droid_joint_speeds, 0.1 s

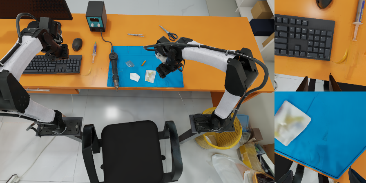R joints 43 104 79 -59 8 10, 276 -168 85, 17 -1 -99, 53 -84 10, 81. L joints -6 87 73 -58 -4 -12, 333 378 152, 33 3 -94, 12 -99 0, 29. Camera -185 15 841, 42 -2 -91, -2 -100 1

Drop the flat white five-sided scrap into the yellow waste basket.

[0.19, 0.37, 0.47, -0.03, -0.08, -0.07, 0.20, 0.00, 0.00, 0.00, 0.00, 0.00, 0.00, 0.67]
